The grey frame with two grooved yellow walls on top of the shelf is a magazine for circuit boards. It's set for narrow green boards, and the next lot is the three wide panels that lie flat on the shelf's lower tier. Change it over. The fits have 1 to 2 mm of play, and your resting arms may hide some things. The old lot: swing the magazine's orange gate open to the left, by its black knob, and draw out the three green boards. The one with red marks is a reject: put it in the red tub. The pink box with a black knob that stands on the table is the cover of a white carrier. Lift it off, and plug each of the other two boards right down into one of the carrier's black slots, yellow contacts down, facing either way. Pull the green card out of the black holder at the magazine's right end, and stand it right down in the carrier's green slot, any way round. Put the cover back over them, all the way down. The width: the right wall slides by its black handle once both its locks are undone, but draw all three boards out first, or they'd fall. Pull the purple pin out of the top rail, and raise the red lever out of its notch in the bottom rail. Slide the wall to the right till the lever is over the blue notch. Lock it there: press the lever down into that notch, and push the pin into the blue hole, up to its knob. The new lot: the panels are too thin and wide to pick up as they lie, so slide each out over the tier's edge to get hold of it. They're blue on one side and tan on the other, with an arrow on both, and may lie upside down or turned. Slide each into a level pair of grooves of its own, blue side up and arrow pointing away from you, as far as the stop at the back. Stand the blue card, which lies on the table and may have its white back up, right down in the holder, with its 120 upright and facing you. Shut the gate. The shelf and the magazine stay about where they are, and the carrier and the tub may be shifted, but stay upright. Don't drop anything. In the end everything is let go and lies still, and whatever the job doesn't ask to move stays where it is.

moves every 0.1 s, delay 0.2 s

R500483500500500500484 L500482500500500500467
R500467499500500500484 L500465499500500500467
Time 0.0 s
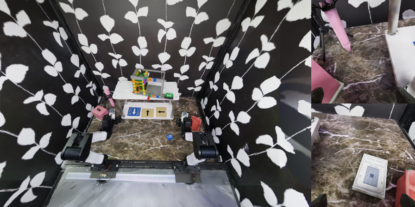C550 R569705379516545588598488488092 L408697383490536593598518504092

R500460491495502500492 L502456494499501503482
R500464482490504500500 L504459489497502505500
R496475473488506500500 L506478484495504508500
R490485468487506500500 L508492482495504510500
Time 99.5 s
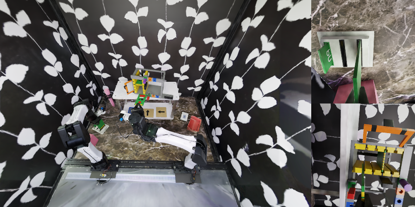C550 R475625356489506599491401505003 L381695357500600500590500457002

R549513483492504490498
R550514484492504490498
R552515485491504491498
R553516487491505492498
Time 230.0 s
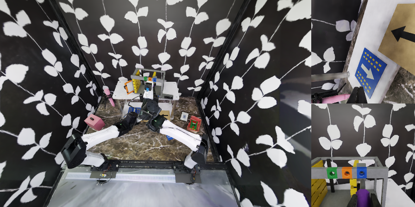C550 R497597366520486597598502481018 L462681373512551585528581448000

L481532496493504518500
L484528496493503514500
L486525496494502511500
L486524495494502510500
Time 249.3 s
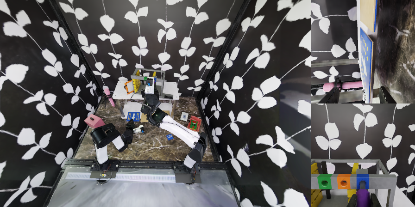C550 R499597375519486597598500481018 L451702368500514599500599486051

R501500509
R501501510
R501501510
R501502510
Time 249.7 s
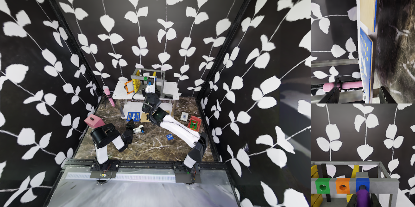C550 R499597377518485597598501482018 L451703368500514599500599486051

R501502510
R500502508
R500502506
R500502504
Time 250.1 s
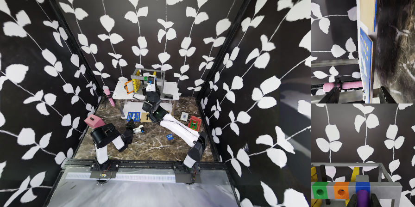C550 R499597379517485597598501483018 L451703368500514599500599486051

R500502504
R500503504
R500503504
R499503503
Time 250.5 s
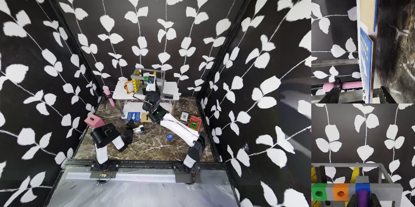C550 R500597380517485597598501483018 L451703368500514599500599486051

R499503502
R499503501
R500503501
R500503501
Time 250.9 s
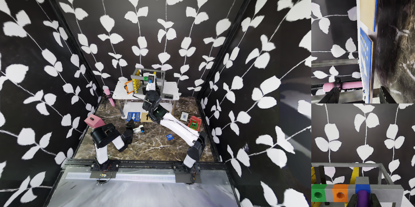C550 R500597380518486597598501482018 L451703368500514599500599486051

R499503501
R500502501
R500502501
R500502501
R500502501
R499502501
R499502501500500500526 L500500504
R500502501500500500526 L500501509
R501504500499501499514 L500501513
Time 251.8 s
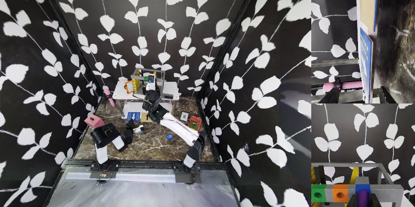C550 R499596381518486597598501482024 L451702368500514599500599486051

R502506500 L501503514
R502506500 L502503513
R501506500 L503503513
R500508489 L503502508
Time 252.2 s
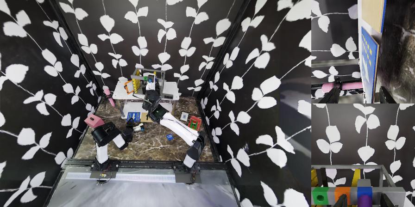C550 R499596381517485597599502483043 L451703372499514599501599486051

R497509478 L502503504
R501507469500500499500 L502504500498502501460
R505496461503497501500 L502504499498501501460
R515489466505495501513 L501503499498501501469
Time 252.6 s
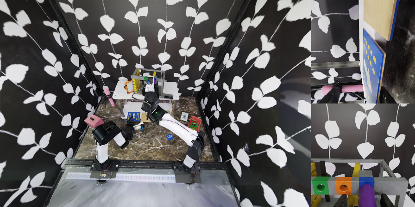C550 R497600379517487598598499483043 L451702375500513599502599487041

R521486473505493501513 L501503499499501501489
R519488480505490500507 L501502499
R514492485505486497500
R513497484505481496500
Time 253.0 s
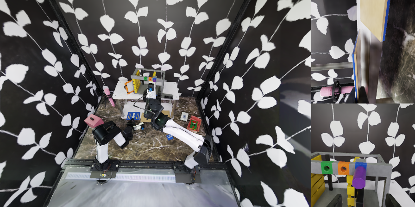C550 R500601370512485598599499488055 L451703375500514599501599486003

R515500483506477494500
R517501478506474494500
R517500474507471494500
R513502471507469494500 L500496499
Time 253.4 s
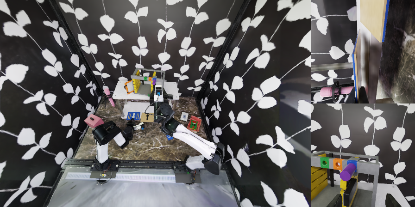C550 R507601366496480598600495503055 L451703375500514599501599486003

R509505470507468493500 L500490498
R505506470506468493500 L500484488
R502507469506467493500 L500479477
R499507468506467493500 L500477467
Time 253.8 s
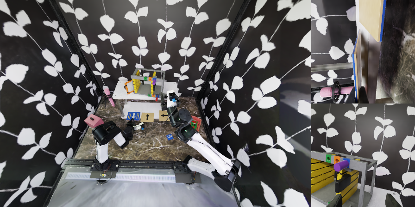C550 R518600358473473592596489525055 L451703375500515599500599485003

R498507466507467493500 L500479462
R496507465507468492500 L497482461499497500498
R495506463508468492500 L494484460498496499498
R494503462509469493500 L495496464493500501498
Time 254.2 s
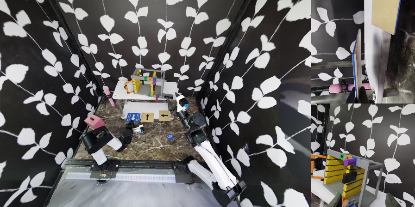C550 R524601352450469581587481546055 L453695365504513599500599487003

R494502461510470493500 L495508467487504503498
R492501461511471493500 L499508474486509500498
R492500461511472493500 L503503478487514496498
R490502463510474492500 L508498480487518492498
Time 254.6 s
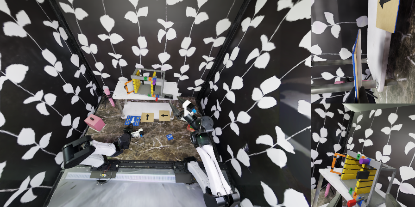C550 R526602344431467564572472563056 L454689354509516598502599484003

R489504466510475492500 L511496480487520490498
R487505468509476492500 L512494480486521489498
R486507470508477493500 L513491481486521489498
R484507471507478493500 L516484481486522488498
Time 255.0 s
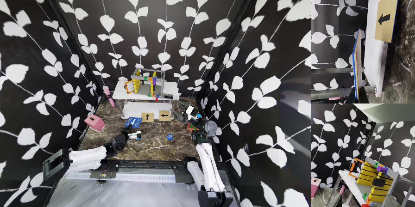C550 R524603336416467543554460574056 L455684348527521594508597476003

R483508472506479494500 L518478480487523486498
R480508475505479494500 L518474479488523485498
R477509476504479495500 L518473478488523485498
R474509481502479495500 L518470478488524485498
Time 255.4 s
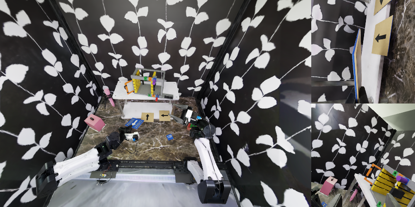C550 R520605330407471522535451580056 L457678344548525584514592464003

R472507483500480495500 L517466477489524484498
R470504487499482496500 L516465477490522485498
R470502490498486496500 L515469477491521487498
R473500492498489497500 L513472479492518489498
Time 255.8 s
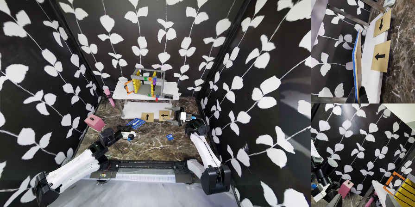C550 R511609326403476500512449585056 L460669340566524571519587454003

R480501498498494498500 L509478484494514491498
R485500500498497499500 L508479485495512492498
R488498500499498500500 L506480487496510492498
R490494497 L505479489496508493498
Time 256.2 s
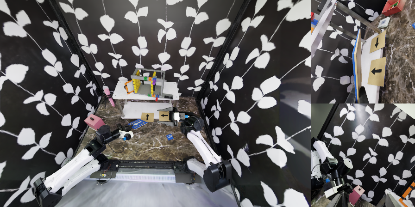C550 R503610323403479487500448586056 L463662336578522559518582445003

R491492497501500501500 L504479491497507493498
R492493498 L503480491497507494498
R493491497500501502500 L502482492498506494498
R493490496501501503500 L502482492498506494498
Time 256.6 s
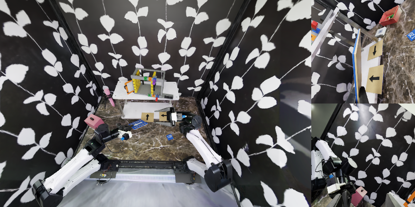C550 R500610322403481483496447585056 L464659334583520552518579441003

R494490498500501503500 L503483492498505495498
R496491499500502503500 L502484494499504496498
R498492501499503503500 L501486495499502497498
R498492502499503503500 L500489496499501497498
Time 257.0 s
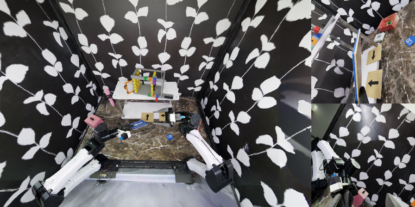C550 R498610320404481481494446584056 L465657333586518548518577439003

R499492501499502503500 L499490497
R499492500499502503500 L499490497
R499493500499502502500 L499490497
R500494500 L499491498
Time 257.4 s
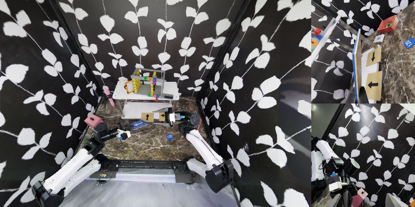C550 R498609320404480482495446584056 L465656333587518547518577438003

R500496500 L499493498
L500497499
R499502501
hold
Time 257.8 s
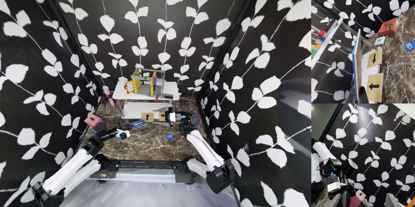C550 R498607320404479484498447584056 L465654332587516547519576438003

L502487495498506496498
L504473491496512492498
L507461486495517489498
L510458481493522487498
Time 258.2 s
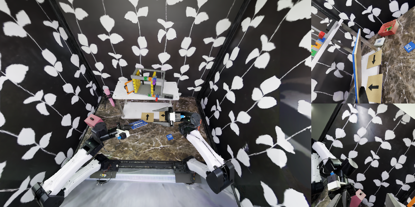C550 R498607320404479484498447585056 L465652332588515545519575437003

L511460479493523487498
L510460480493522487498
L509460483494519488498
L508460485495517489498
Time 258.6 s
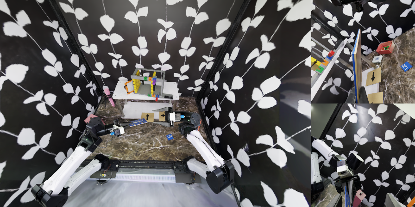C550 R498607320404479484498447585056 L466638328596506529517569429003

L506467489496513491498
L504474493497510493498
L503479494497509494498
L503480495497508494498
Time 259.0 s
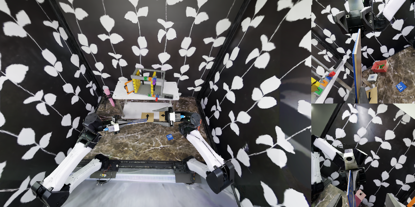C550 R498607320404479484498447585056 L468627324599497513512563424003

L503479495497508494498
L503478495498507494498
L503477495498507494498
L503477494498507494498
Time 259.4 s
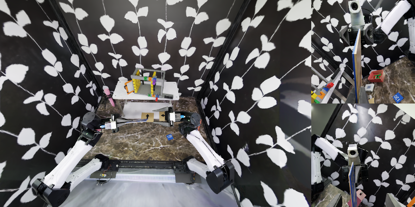C550 R498607320404479484498447585056 L469621322600491504508560420003

L503477494498508494498
L503477494497508494498
L504480497496507494498
L505483498494506495498
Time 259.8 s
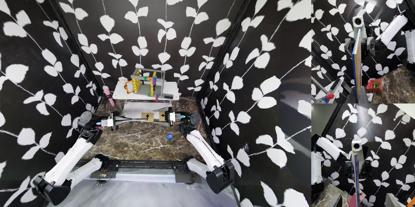C550 R498607320404479484498447585056 L470614320599486496505558419003

L505489499496505497498
L504494499497503498498
L503498501
L502500501
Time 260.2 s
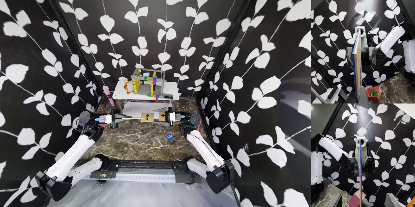C550 R498607320404479484498447585056 L471609320598482491502554416003

L502501501
L502501502
L502502502
L502502503
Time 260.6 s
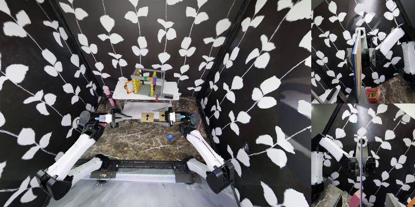C550 R498607320404479484498447585056 L471609320598482490501554416003

L501502504
L501502504
L500502504
L500502503
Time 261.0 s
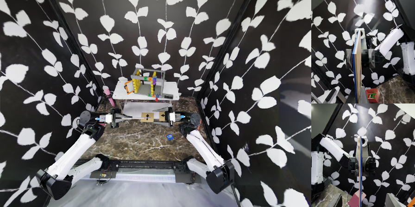C550 R498607320404479484497447585056 L471609320598482489501553415003

L500502502
L500502501
L500502501
L500502501
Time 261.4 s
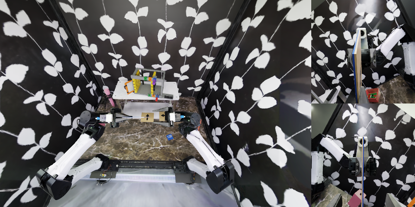C550 R498607320404479484497447585056 L471609320598481490502553415003

hold
hold
hold
hold
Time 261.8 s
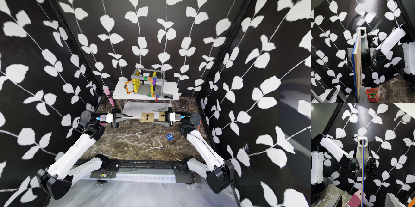C550 R498607320404479484497447585056 L471609320598481490502553415003

R493497498
R487495496
R484492496
R486487499499504501500
R491487503499505502500
R493489504499505502500
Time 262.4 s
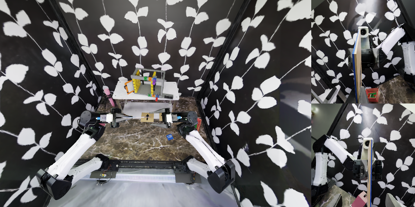C550 R494608318404480480493447585056 L471609320598481490502553415003

R494490504500505502500
R493488502500504502500
R493488502501504502500
R492488503500504502500
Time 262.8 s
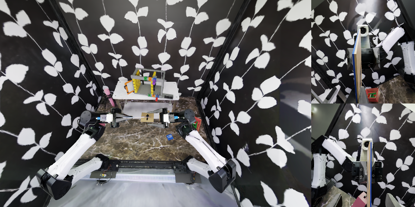C550 R491607317404480481494448585056 L471609320598481490502553415003

R494490504500504502500
R497491505500504502500
R500491505501504502500
R501490504501504502500
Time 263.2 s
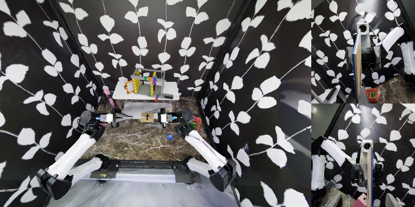C550 R488607317404480481494448585056 L471609321598481490502553415003

R501490503501503502500
R501490502501503502500
R501491501
R501495501
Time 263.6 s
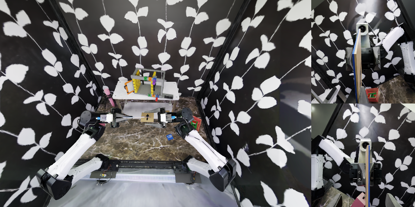C550 R488606318404480483496448585056 L471609321598481490502553415003

R501498500
hold
R501499499500500500460
R501499499500500500460
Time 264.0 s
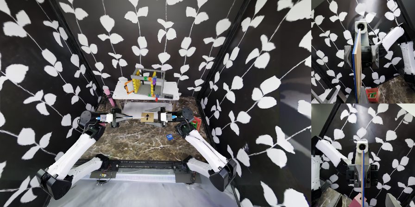C550 R488605318404479485498448585056 L471609320598481490502553415003

R501499499500500500464
R501499499500500500483
R501499499
R501498499
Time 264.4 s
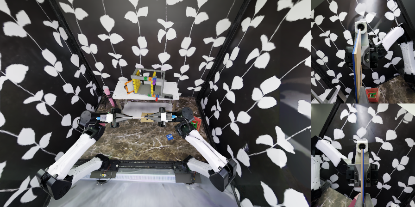C550 R488605318403479485498448585003 L471609320598481490502552415003

R501499499
R501498499
hold
R501498499
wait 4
L500500499500500500517
L500500499500500500517
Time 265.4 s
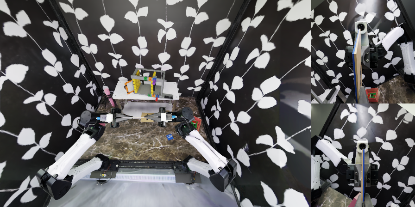C550 R488605318403479485498448585003 L471609320598481490502552415003

L500500500500500500513
R499502502
R498504503
R498505503
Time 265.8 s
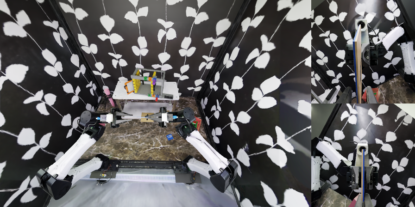C550 R489603317404479484498447585003 L471609320598481490502553415018

R498505503
R498504503
R504506504 L488502500
R512507505 L477505501
R515515509500504495498 L468498492502499496500
R515521511501506491498 L466487477506501492500
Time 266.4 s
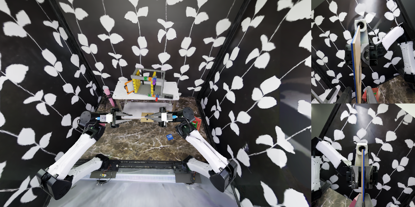C550 R489604318403479485498448585003 L470610321598481491502553415018

R510517503501504492498 L477484473507503493500
R509514504505507491498 L484482479501499490500
R509511507509512490498 L489484490493494488500
R511508512513517489498 L489489497489487486500
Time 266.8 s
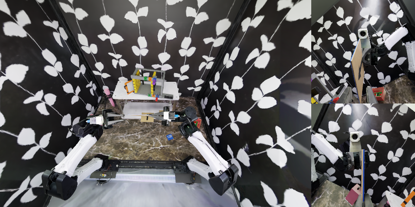C550 R493608323402484493502449586003 L461608319597476493508557418018

R510506514515520489498 L489490502489481484500
R508508517516521488498 L491499509490477486500
R506511520515522487498 L494507516490474489500
R505511522515523487498 L496514520491472492500
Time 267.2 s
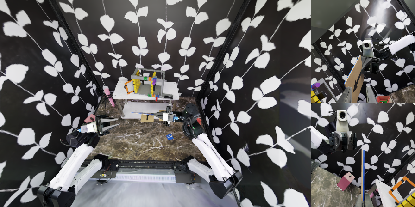C550 R496608326401492507510439579003 L457604310593463501523555420018

R505510521515523487498 L496519517493471496500
R503507519516522487498 L496522517496470499500
R503503518516522487498 L496523519497468502500
R502501518517523488498 L495527528496465504500
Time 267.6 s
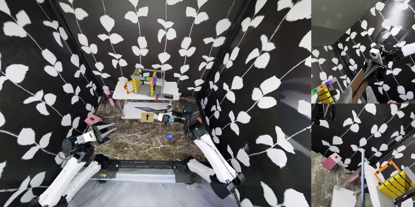C550 R497612333404502529519429568003 L455604306586452517543550424018

R501500519516523489498 L492528533496463506500
R499500521516523489498 L491531534497462508500
R499498522516524489498 L491531530498464509500
R497496522516524489498 L495533525499469511500
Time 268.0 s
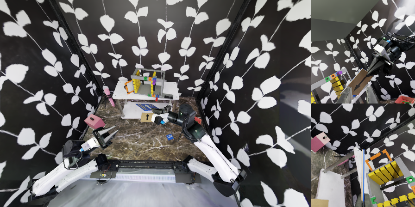C550 R496614337413509548522418554003 L456610307581452535557548434018

R497494521516524490498 L496533524500471512500
R498490523517525491498 L497534524501474512500
R499486524518526492498 L499534523502477512500
R496482522518525494498 L502533522502480512500
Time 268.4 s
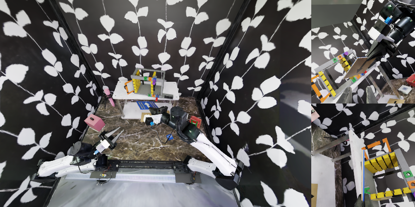C550 R492618342426514566519410540003 L458622312576463554565556448018

R494480519518523495498 L506533522502482513500
R498478514515516498498 L504521515502487508500
R497479511513514499498 L504520516502489508500
R494478509513513499498 L504520518503489507500
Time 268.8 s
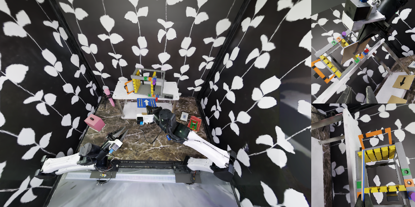C550 R488620348443514581513404525003 L461636318569475568563567461018

R491480505511509500498 L504516515502491505500
R490483505510508500498 L506521518502491507500
R491484506509508500498 L505520519503490507500
R492482504509506501498 L503514518504491505500
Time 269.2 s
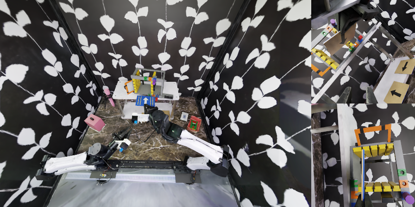C550 R485620351454510588509402516003 L464645323565482574557576468018

R490483503508506501498 L505517519504492506500
R490483503508506500498 L505515521505491505500
R491483502508505501498 L504510518505492503500
R491484502507504501498 L506513518505493504500
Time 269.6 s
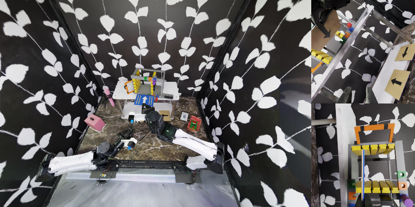C550 R482621353461508592506401511003 L467655329559490580549583474018

R492485502507504501498 L505512520506493504500
R491484501507504501498 L504510521506492503500
R489485501507503501498 L506512521506493504500
R489486501506502501498 L507514521506493505500
